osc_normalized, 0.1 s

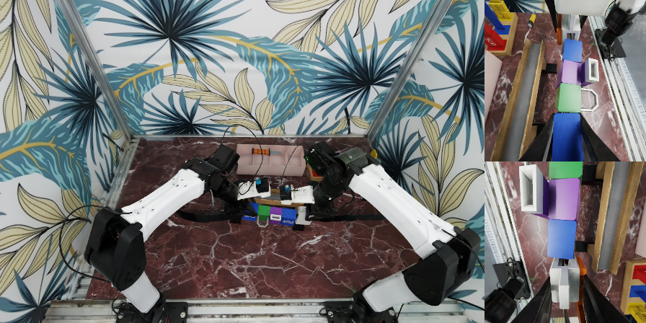R 236 -151 198, 1 20 -98, 100 -8 -1, 37. L 253 11 185, -10 -68 -72, -99 8 6, 30. Camera -116 55 865, 63 -1 -77, -1 -100 1

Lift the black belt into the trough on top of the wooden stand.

[0.000, 0.016, 0.003, 0.000, 0.000, 0.000, 1.00, 0.002, 0.017, 0.001, 0.000, 0.000, 0.000, 1.00]
